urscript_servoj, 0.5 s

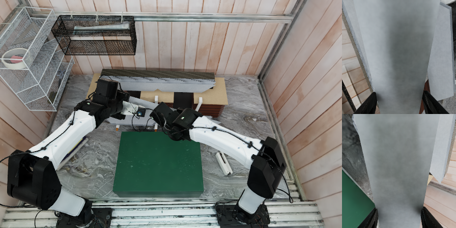R joints 52 98 84 -56 43 -27, 323 -87 198, 68 -23 -70, 65 -26 71, 59. L joints -19 88 70 -26 1 91, 412 159 200, 67 -24 -70, -65 25 -72, 59. Camera -123 -11 898, 56 -2 -83, -2 -100 1
servoj([0.9033, 1.7073, 1.4673, -0.9838, 0.7419, -0.4659]) # right
rq_move(90) # right
servoj([-0.3291, 1.5362, 1.2248, -0.4624, 0.0142, 1.5899]) # left
rq_move(90) # left

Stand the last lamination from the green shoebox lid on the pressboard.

servoj([0.6640, 1.7438, 1.1390, 0.3478, 0.6976, -1.4420]) # right
rq_move(120) # right
servoj([-0.3495, 1.6574, 1.0262, 0.4559, -0.2744, 1.4960]) # left
rq_move(118) # left
